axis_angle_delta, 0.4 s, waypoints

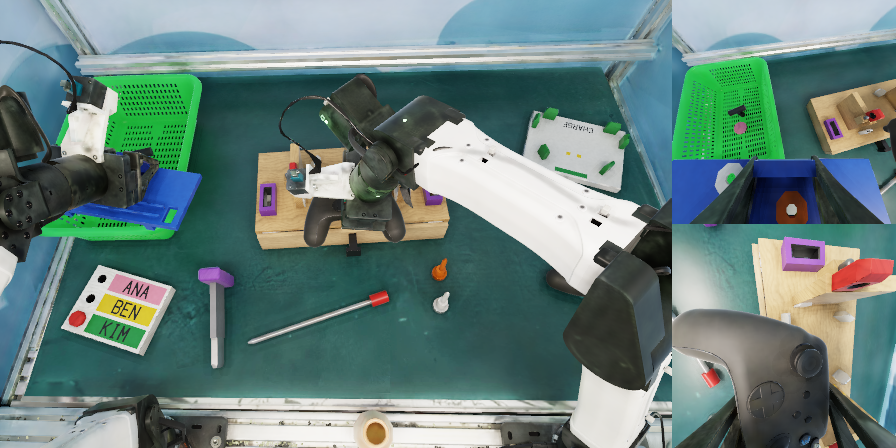R 345 10 139, 25 25 -94, 97 -1 26, 72. L 343 317 246, 73 -14 -67, -19 -98 0, 52. Camera 2 6 708, 47 5 -88, 2 -100 -5

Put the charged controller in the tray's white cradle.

right position: 9.1 0.9 0.1; rotation: 0.60 -0.80 0.10 2.3; gripper: 6.1
left position: 0.0 0.0 0.0; rotation: -0.29 -0.74 -0.61 0.1; gripper: 4.6
